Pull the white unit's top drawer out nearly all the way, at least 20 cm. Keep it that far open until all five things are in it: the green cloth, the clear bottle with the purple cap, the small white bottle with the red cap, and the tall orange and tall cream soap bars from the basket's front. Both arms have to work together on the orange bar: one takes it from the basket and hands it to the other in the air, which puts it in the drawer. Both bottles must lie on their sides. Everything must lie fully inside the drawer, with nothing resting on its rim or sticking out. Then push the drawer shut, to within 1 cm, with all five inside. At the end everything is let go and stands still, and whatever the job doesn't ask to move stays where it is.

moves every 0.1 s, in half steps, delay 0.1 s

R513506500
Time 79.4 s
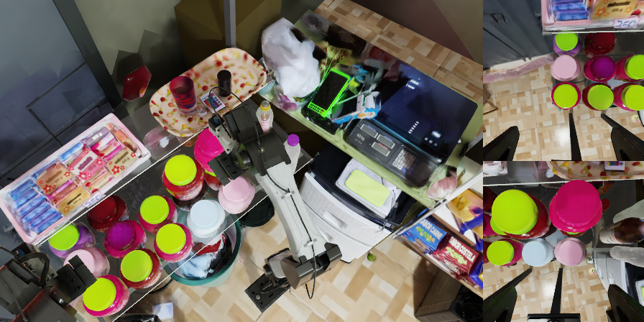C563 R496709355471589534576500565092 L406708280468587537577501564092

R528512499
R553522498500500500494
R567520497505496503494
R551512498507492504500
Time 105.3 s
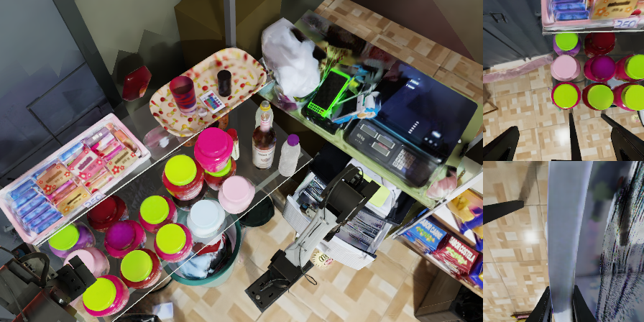C563 R576824339503600501563497577020 L406708280468587537577501564092

R442498422492490507490
R443498420492490507490
R456496438492490507490
R460496443492490507490
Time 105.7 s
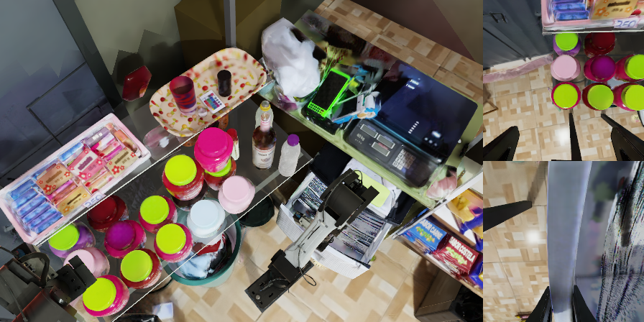C563 R570824331501600501563498577020 L406708280468587537577501564092

R463496446491490504490
R463496446492490503490
R466496448492490503490
R469496452492490503490
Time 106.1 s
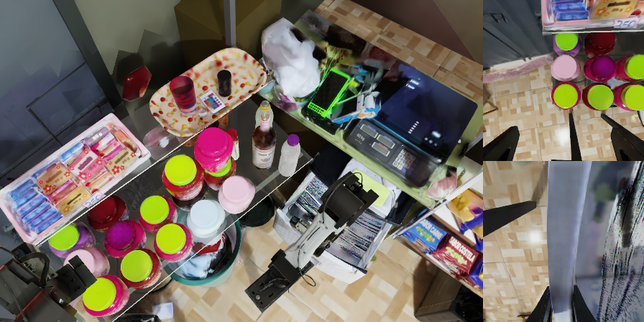C563 R567824327501600501563499577020 L406708280468587537577501564092

R470496455492490503490
R471496456492490503490
R471496456492490503490
R472496458492490503490
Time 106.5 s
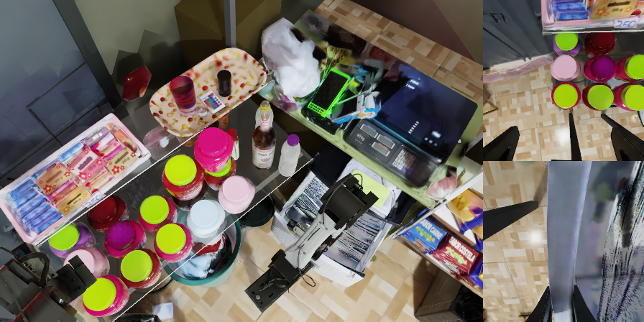C563 R566824324501600501563499577020 L406708280468587537577501564092

R477496463492490503519
R481496467494490503519
R481496467491492504516
R476504465489498508500
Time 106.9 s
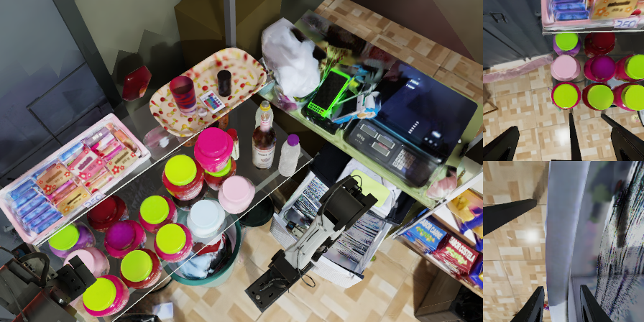C563 R566823325503600503559496581038 L406708280468587537577501564092

R472506463489502508500
R472506463489504508500
R475506466489504508500
R484504475491504504500
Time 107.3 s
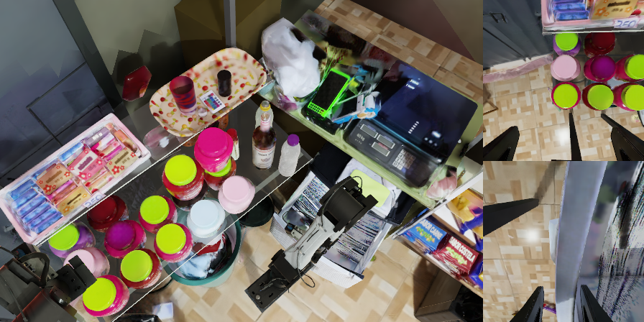C563 R564823322502600501559498581038 L406708280468587537577501564092

R489504483494502503500
R491504486495502502500
R490504488
R492504489
R493504492
R494504494
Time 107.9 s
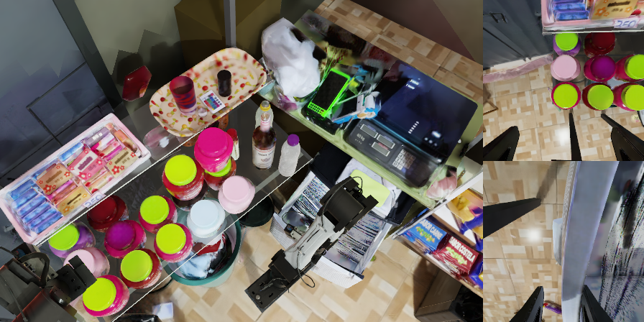C563 R564823322502600500559499581038 L406708280468587537577501564092

R494502494
R496502495
R497500496
R497500496
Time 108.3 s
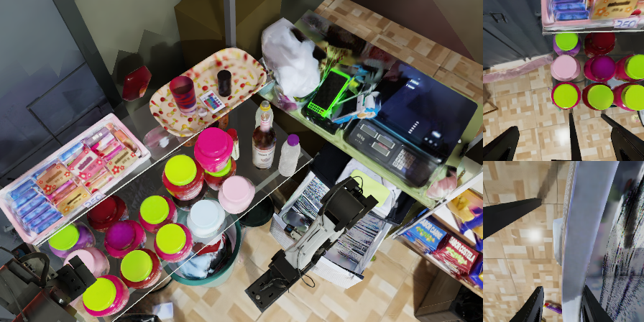C563 R564824321501600500560499580038 L406708280468587537577501564092

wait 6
R500492500
R501482503
R506470510
R519458524506500497500
R536440551510500494500
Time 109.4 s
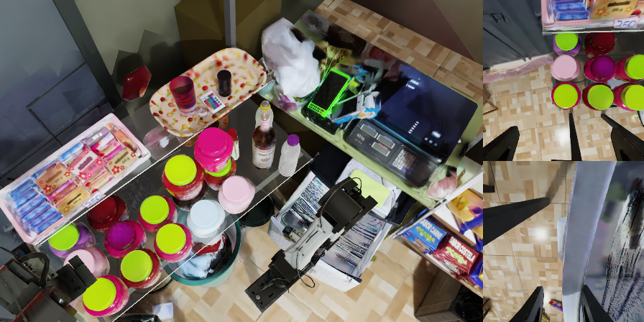C563 R561821318497600494560506580038 L406708280468587537577501564092

R547426570510500494500
R573412611520502488500
R579432612525502482500
R573426615527504487500
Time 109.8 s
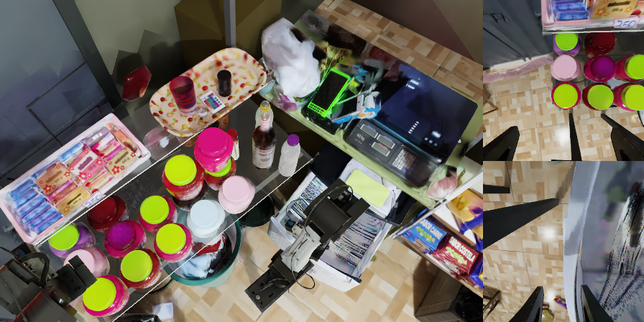C563 R565810323495599491559510580039 L406708280468587537577501564092

R551416613530506502507
R551402635544508512507
R547424622545506505510
R531430613548506512507
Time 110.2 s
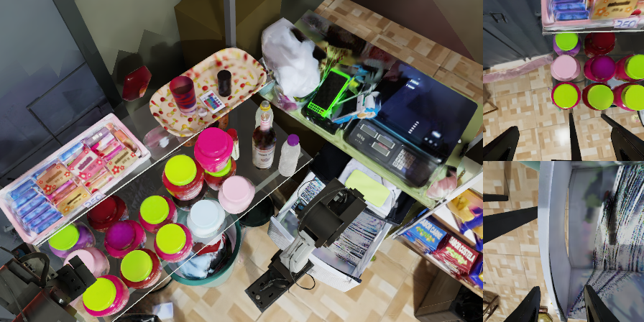C563 R569800334488599497561510579048 L406708280468587537577501564092

R516430603548508521500
R516422610554510526507
R518418616558512526507
R513420613558512531510
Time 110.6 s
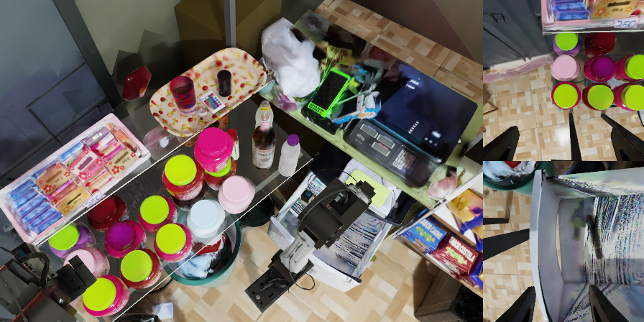C563 R568793342473596511564509577057 L406708280468587537577501564092

R509420611559510534507
R508420608559510534510
R508418606559510534507
R508414606559510534510
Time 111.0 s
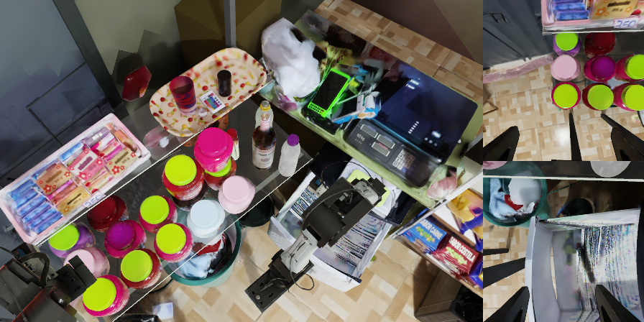C563 R566785352457585530567508574070 L406708280468587537577501564092

R508412604559510534507
R505412602559510534508
R503414601559510534505
R498416598560510536506
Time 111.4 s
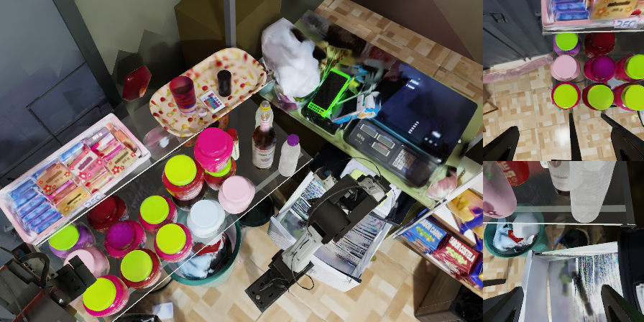C563 R564778362444568547570508571081 L406708280468587537577501564092

R493420596558508535500
R499430579548508525500
R495436574545504522500
R491440568542504520500
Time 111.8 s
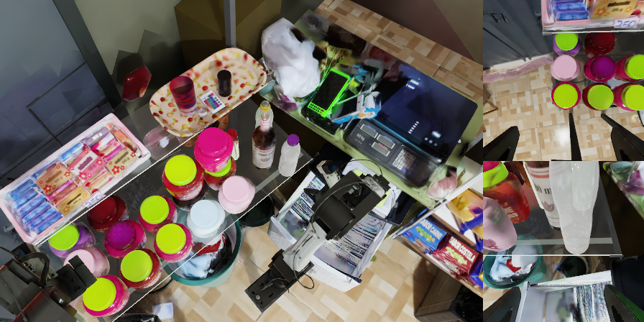C563 R562773370437550560572507569084 L406708280468587537577501564092

R487448563540502519500
R484452552533502520500
R485460537524502519500
R486464531520500517500
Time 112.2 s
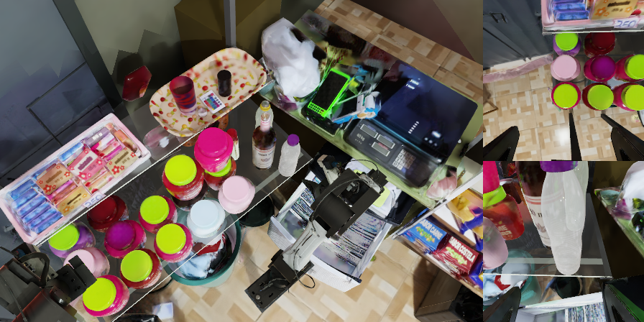C563 R560770376435539566572503569084 L406708280468587537577501564092

R487466529521500516500
R486466531524500515500
R482466529521500516500
R483464527520498517500
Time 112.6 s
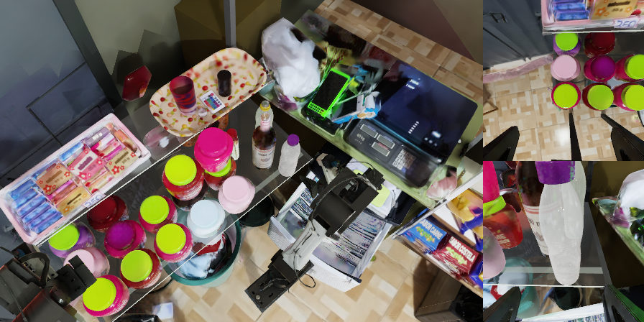C563 R558770379435532569573501568084 L406708280468587537577501564092

R485464524517498516500
R490464519516498513500
R493466514512498511500
R495466513514496507500
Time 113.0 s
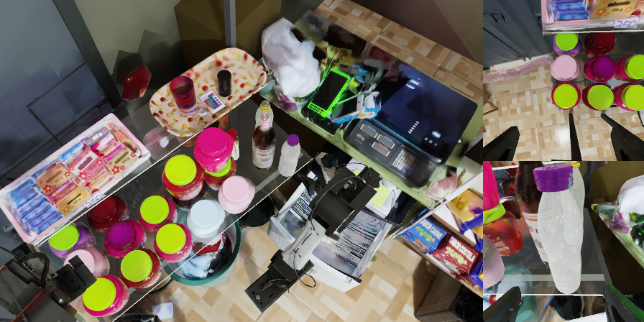C563 R557770380434528570573505568084 L406708280468587537577501564092

R497466514516496504500
R499468515517496502500
R500472513513496500500
R501476512509498500500
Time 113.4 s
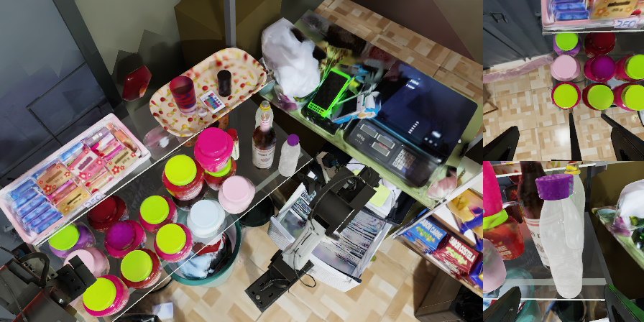C563 R556768380433524570573504569084 L406708280468587537577501564092

R504482509508498497500
R507486508506500497500
R507488508505500496500
R504492505
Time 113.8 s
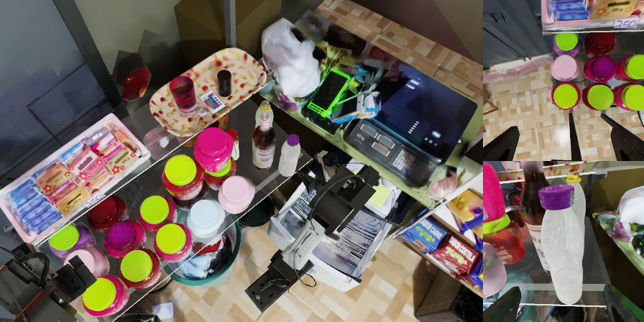C563 R556766381432522570572504569084 L406708280468587537577501564092

R504494505
R504496502
R502496501
hold
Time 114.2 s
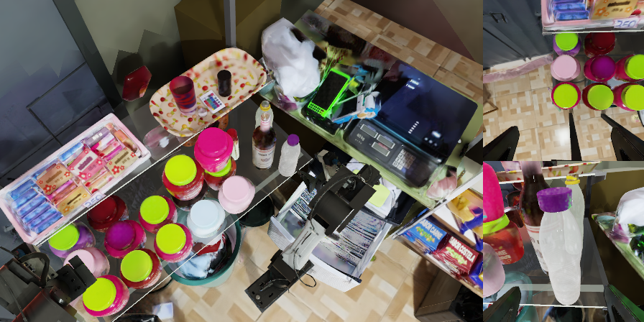C563 R556766381432522570572503569084 L406708280468587537577501564092

hold
hold
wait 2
R494506506
R486508513
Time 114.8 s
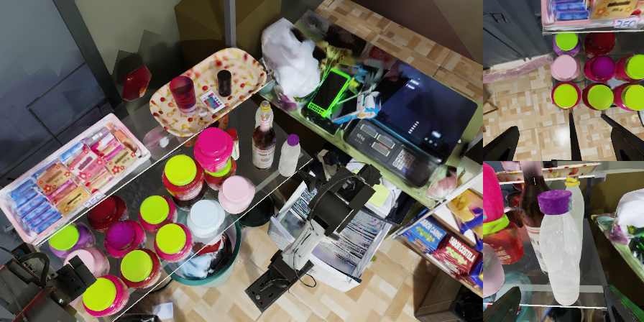C563 R557765382432522570572499569084 L406708280468587537577501564092

R475512516
R463522510487502511500
R458530507483502516500
R457532509479504518500
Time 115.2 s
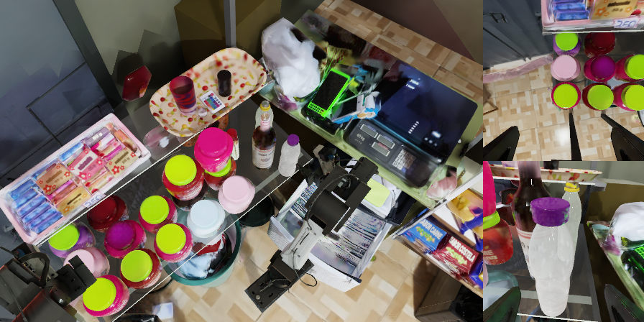C563 R554765388433521571571489570084 L406708280468587537577501564092

R455534512477504517500
R454538514475506518500
R459544513475506518500
R464550508472506519500
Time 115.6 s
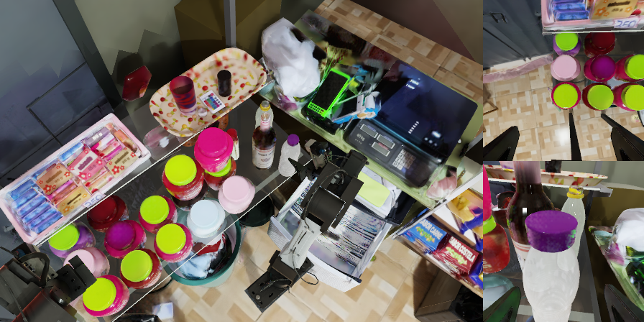C563 R548763393432519571570487571084 L406708280468587537577501564092

R472554501472506519500
R478554500475506514500
R482552495478506511500
R485550494481506510500
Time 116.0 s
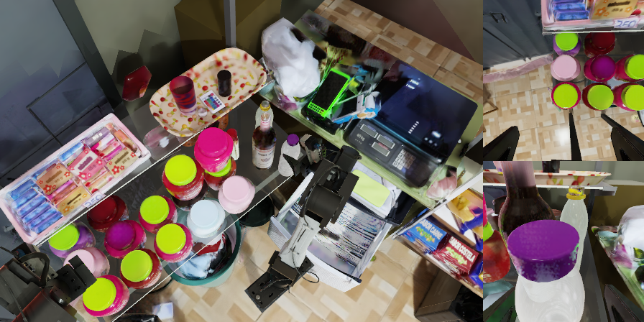C563 R545764396432520570571493571084 L406708280468587537577501564092

R489548490482506509500
R491548486481504510500
R492546485482504509460
R492546485485504508460
